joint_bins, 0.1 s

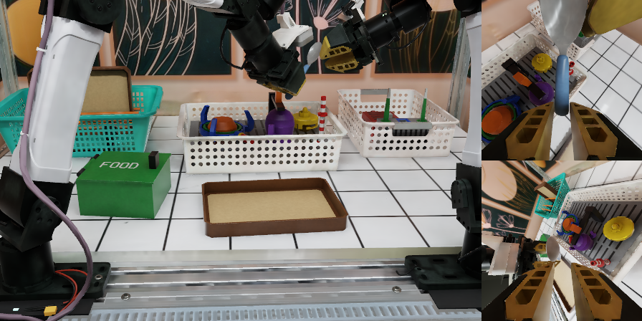R joints 2 106 94 -57 -57 -7, 401 -159 225, 18 84 -51, 43 -54 -73, 22. L joints -45 112 96 -31 2 0, 370 -82 173, 44 -51 -74, -74 -67 2, 18. Camera -572 51 403, 93 -4 -37, -4 -100 0

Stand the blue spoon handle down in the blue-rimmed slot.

128 128 128 128 128 128 61 128 128 128 127 128 128 13
